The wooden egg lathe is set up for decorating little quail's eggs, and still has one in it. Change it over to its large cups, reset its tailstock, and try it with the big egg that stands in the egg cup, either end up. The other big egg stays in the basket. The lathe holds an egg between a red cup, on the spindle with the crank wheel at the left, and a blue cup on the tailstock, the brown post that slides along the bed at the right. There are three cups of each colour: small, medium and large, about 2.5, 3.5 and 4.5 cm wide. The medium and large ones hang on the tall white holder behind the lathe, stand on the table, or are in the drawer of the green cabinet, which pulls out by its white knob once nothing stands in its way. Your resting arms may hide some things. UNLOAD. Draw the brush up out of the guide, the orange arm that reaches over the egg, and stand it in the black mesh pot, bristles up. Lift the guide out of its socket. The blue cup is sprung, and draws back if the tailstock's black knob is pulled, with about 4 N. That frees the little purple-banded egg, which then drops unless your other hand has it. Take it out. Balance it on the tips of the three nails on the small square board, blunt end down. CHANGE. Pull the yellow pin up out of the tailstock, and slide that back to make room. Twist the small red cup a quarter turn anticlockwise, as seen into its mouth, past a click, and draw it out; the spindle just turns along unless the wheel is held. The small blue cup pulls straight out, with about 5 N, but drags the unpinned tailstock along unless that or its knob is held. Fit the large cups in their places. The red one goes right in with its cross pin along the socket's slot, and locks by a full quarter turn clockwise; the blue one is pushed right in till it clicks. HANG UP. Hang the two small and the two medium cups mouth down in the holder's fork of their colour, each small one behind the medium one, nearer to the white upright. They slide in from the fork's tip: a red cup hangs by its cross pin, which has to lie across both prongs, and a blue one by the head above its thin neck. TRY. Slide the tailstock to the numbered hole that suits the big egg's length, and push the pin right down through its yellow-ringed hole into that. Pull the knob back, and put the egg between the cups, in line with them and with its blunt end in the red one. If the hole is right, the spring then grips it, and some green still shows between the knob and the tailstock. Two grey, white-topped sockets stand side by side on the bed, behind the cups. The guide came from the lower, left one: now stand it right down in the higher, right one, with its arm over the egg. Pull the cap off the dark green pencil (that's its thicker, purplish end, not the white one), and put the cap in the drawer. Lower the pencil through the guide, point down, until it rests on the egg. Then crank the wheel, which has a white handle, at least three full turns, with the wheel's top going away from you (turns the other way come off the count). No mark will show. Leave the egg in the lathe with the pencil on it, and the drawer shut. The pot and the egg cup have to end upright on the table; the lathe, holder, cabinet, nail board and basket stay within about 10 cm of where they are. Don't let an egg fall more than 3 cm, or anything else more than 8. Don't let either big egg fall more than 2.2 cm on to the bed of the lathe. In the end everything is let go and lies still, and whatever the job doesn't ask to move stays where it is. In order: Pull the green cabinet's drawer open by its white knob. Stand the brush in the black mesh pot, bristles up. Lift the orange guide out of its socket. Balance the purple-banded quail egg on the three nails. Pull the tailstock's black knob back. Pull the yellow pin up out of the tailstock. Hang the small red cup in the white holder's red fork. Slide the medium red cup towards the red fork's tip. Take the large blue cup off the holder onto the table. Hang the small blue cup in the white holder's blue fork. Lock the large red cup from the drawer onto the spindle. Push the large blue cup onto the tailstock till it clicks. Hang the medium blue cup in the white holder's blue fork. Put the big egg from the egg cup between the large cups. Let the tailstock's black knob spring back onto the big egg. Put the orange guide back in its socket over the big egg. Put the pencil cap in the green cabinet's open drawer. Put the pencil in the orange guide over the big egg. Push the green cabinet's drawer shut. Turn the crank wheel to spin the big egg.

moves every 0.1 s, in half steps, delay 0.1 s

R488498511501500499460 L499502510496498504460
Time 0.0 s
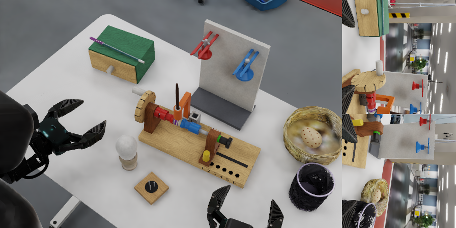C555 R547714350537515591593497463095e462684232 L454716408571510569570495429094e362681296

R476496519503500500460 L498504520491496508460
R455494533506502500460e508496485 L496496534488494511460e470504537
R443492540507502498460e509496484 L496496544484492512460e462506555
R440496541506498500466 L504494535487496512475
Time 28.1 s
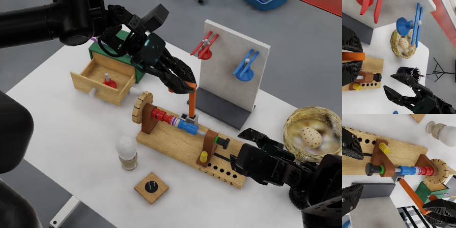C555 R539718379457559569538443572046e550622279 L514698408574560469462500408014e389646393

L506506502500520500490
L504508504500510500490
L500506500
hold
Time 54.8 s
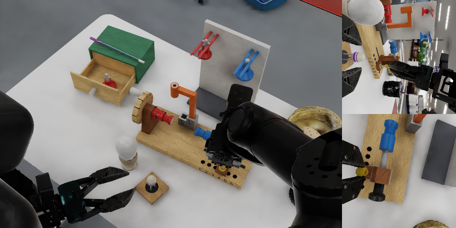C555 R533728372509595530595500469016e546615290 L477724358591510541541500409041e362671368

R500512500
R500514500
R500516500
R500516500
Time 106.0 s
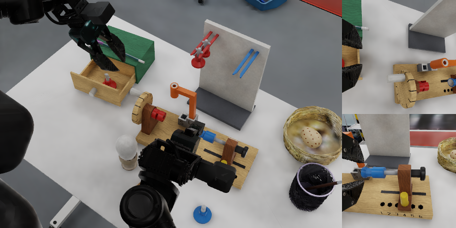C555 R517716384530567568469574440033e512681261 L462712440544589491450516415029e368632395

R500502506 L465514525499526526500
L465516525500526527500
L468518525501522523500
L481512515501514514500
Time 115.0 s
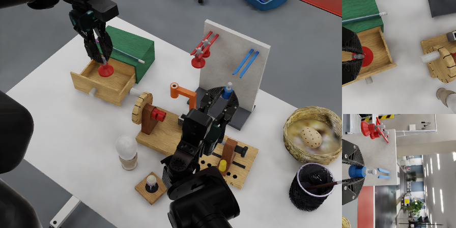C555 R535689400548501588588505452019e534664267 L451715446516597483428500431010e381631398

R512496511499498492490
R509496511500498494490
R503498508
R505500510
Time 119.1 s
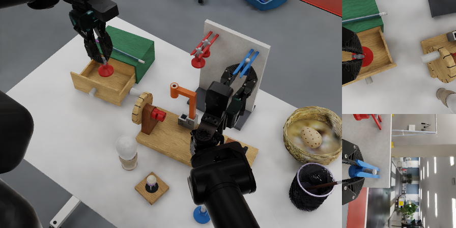C555 R547690419547499588588501453019e529664281 L451715446516597483428500431010e381631398

hold
hold
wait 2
R503500500500500500516 L508492488500494500491
R503500500500500500516 L514484478500488500491
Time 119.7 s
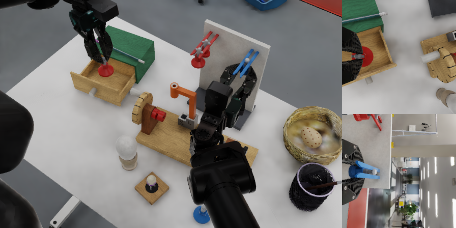C555 R547690419546499589589501454023e529664281 L452714445517597483430500428010e380631397

R501500499500500500514 L526470462500482497491
R501498499501500499507 L532464451500476497491
L530468454501482499491
R497500495 L531466453500482500491
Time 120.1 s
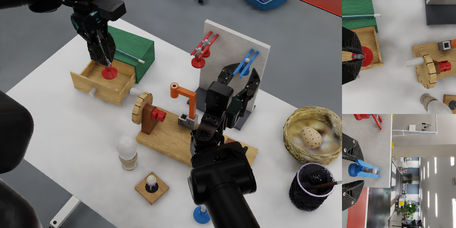C555 R547690419547499588588501453033e530664281 L457709437519597486441500419010e376629397

R491502489 L531464450500476500491
R490502484 L535460448501478499491
R484504473 L535462445500478497491
R479504463 L538460445500476497491
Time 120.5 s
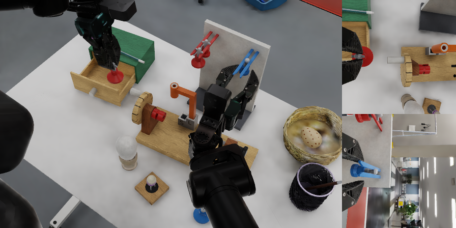C555 R545689416547498588588501453033e530664279 L462702428522597490457500410010e377628398

R476508460 L538462445501478499491
R470506455500498500500 L539464444501478499491
R463506448501496501500 L540468442500476497491
R464508450501494501500 L537472442500478497491
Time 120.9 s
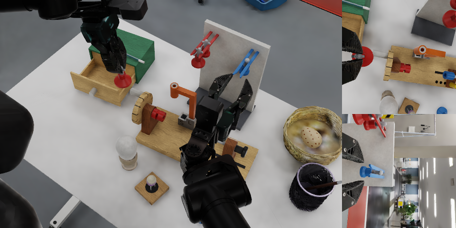C555 R539690408545498589589501455033e532665272 L470695418524597495475501403010e383627398

R460508451503488500500 L537480440499478499491
R457506452506484500500e501508448 L541482435499476499491
R456510453504484498500e497510449 L539476444500472500491e551428505
R457512454506482500500 L543472434501466501491e557440502
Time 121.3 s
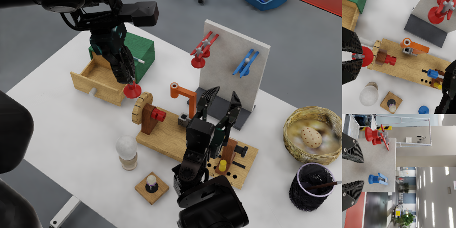C555 R531691398536495593593502464033e533665263 L476693408526597496487500401010e390625399

R453506456507476501500 L548468422501462501491e559448499
R453512456506476500500 L550464416501460501491e552444498
R450512454507476498500 L554460412501456501491e546440496
R445512451507474498500 L553462413500452503491e542442495
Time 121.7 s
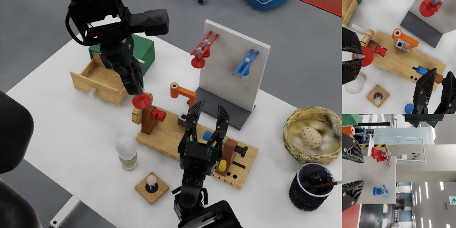C555 R521691390520489597598504481033e534665256 L483691397528596500500500400010e396618399

R458516457504478498500 L538470430500456506491e537452495
R458514457506478500500 L521482452502464507491e527466494
R450510454508474499500e488508471 L510494471502480507491
R455514457507478498500e488508474 L506500481502490504491
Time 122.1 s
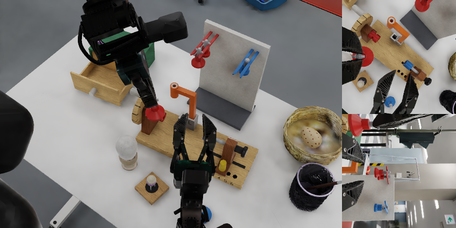C555 R510693382501484599600503500033e533665251 L490686386525597506523500403010e401612398

R460512457507480498500 L504500490
R452508455507476498500 L498502496
R455514457504478498500
R457510470504480498500
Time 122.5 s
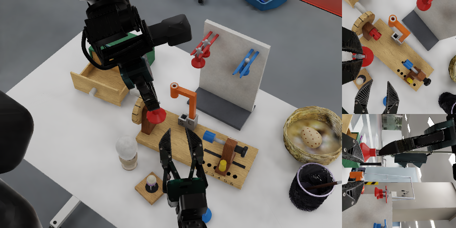C555 R501694374486479597599502515033e532666248 L490686385525597507525500403010e402611398

R458506481506482500500
R467502489506486500500
R476500506503492500500
R485496516
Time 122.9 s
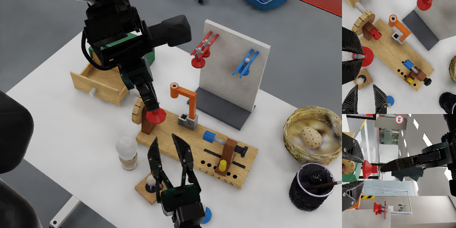C555 R495695372476477594597501525033e531667249 L490686385524597507524501403010e402611398

R487492521
R491492516501498501500
R494492513
R494494513
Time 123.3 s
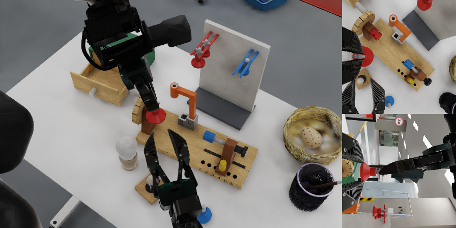C555 R493694375475476594597501526033e530668251 L490686385524597507524501403010e402611398

R494494513e493508502
R495492514e492508503
R495494509
R496498504
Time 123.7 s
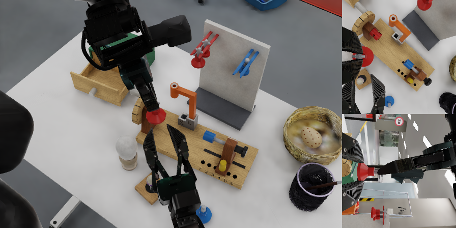C555 R493693377475476594597501526033e530669252 L490686385524597507524501403010e402611398

hold
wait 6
R498496506
R495494512
R493488523503502500500
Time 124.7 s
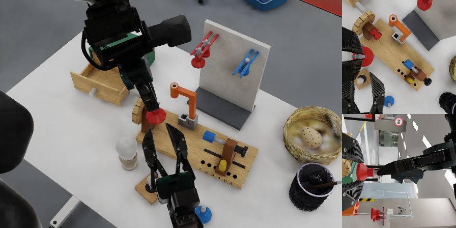C555 R492693379475476594597501526033e529669253 L490686385524597507524501403010e402611398

R495486530
R496488523
R497490519
R498492517500502500500
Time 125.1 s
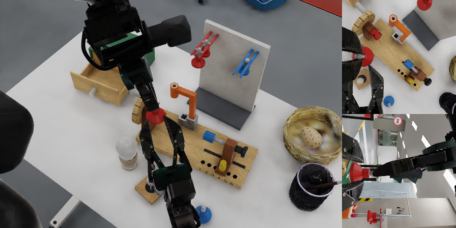C555 R491691383476475594597501525033e528670255 L490686385524597507524501403010e402611398

R497490519
R498492514
R500492516
R500494516
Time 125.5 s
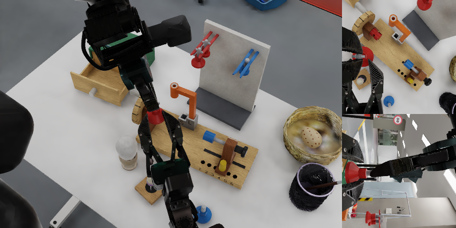C555 R490690385476475594597501525033e528670257 L490686385524597507524501403010e402611398

R499494513
R501496508
R502498504
R502498504500502500466
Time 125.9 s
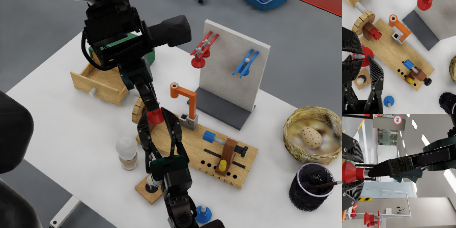C555 R490690387477475594597501524029e528671258 L490686385524597507524501403010e402611398

R502498504500502500466
R499498501501500499475
R497498500500500500482
R499498501500500500482
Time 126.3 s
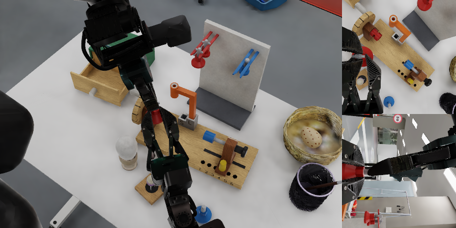C555 R490690387477475594597501524019e528671258 L490687385524597507525501403010e402611398

R500498500500500500482
hold
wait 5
L500500500499502499514
L500500500499502499514
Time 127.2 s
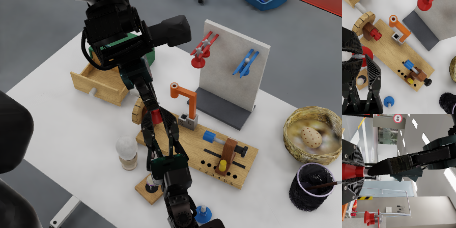C555 R490690387477475594597501524019e528671258 L490686385525597507524501403010e402611398

L500500500500500500512
L497502503501498501505
L497502503
hold
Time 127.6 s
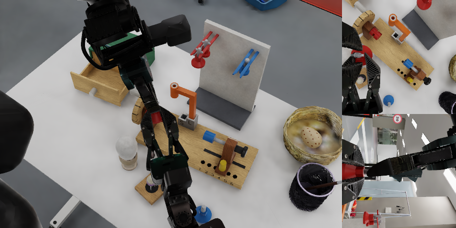C555 R490689387477475594597501524019e528671258 L490686385525597506524500403022e402610398

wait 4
L497482500
L494464500
L494458500
L496462502
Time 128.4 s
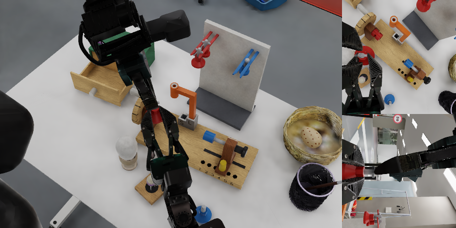C555 R490690387477475594597501524019e528671258 L489681385524597506524500403022e402609398

L497480500
L500492500
hold
hold
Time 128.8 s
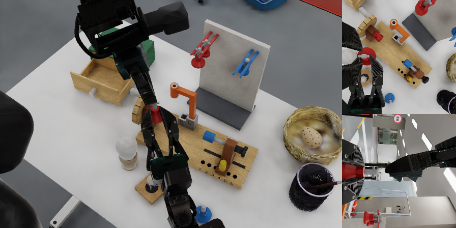C555 R490690387477475594597501524019e529670258 L489679385524597507524500403022e400606398

hold
R501504501498498496490 L488494508
R501506501495498490490 L477488517
R506510502487496481490 L462488531500504494518
R510512504483496474490 L456490538498508490518
R516510503481494470490 L459510546498514485514
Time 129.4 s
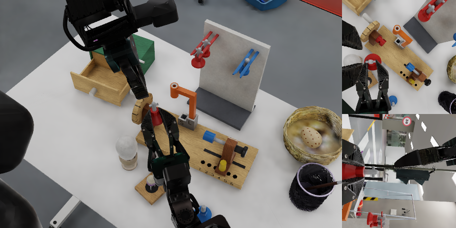C555 R491694388472489595596490527019e533665256 L481677392529595505520500402036e391610399

R513510503480494469490 L469528544497520479505
R513510503480494469490 L476542540496522475500
R510510504480494469490 L481546539493524472500
R513510503480492469490 L481548537493524472500e404548482
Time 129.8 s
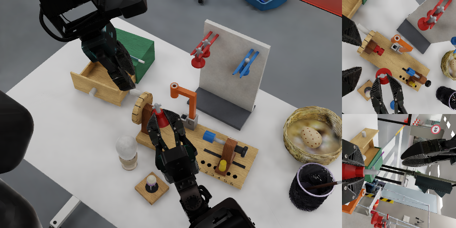C555 R493698389469509595592476532019e540657255 L477684400544590498505496400039e376619398

R510508504480492469490 L477552541495526472500e396528475
R512510505480494469490e517470502 L470558543497528470500e400524471
R509508505480494469490e513476506 L466564539496528475500
R513506506481494470490 L466566539496526478500
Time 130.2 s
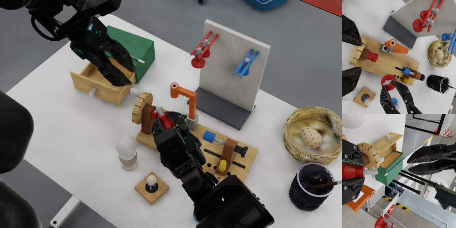C555 R495702389470531590583463541019e544650256 L474692409561578486485495401039e361626394

R512504508481492470490 L471562541494524476500
R512508508480492469490 L467566546494522476500
R506508508480492469490 L469566550494520476500
R503508508480492469490 L472566547494520479500
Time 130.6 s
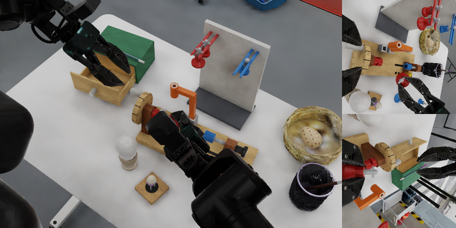C555 R499706390475551582572453551019e546646262 L470701418571564472465497406039e357633391

R503508508480492469490 L479564542494520479500
R505508510481492470490 L493558529496514483500
R505508510481492470490 L505554518498508490500
R505512507478494470490 L516532503498504496500
